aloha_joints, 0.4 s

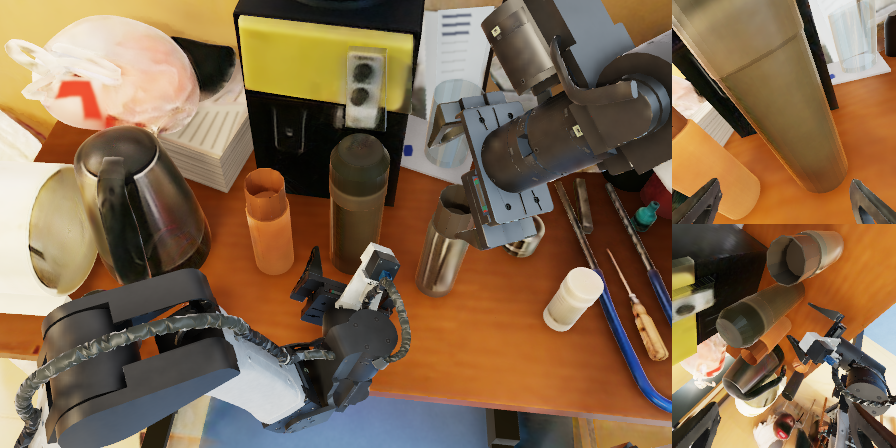R joints 33 83 105 -81 -4 104, 259 -127 328, 39 34 -86, -84 -26 -48, 92. L joints -66 121 51 53 -64 9, 313 -29 93, 99 -3 -14, -9 -90 -43, 92. Camera -84 -3 735, 59 -2 -81, -1 -100 1
[-1.159, 2.120, 0.883, 0.922, -1.109, 0.165, 0.99, 0.581, 1.457, 1.838, -1.422, -0.070, 1.820, 0.99]

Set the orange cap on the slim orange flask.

[-1.113, 1.790, 0.861, 0.064, -0.894, 0.440, 0.94, 0.581, 1.457, 1.838, -1.422, -0.070, 1.820, 1.00]
